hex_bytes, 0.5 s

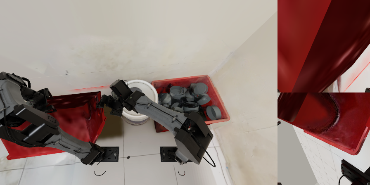R -187 563 173, -80 59 -14, 60 78 -18, 92. L -507 585 212, 8 100 2, -52 3 85, 92. Camera 728, 0 90 44, 100 0 0

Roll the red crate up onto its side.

80080080080080080000078490285A8067FA828000
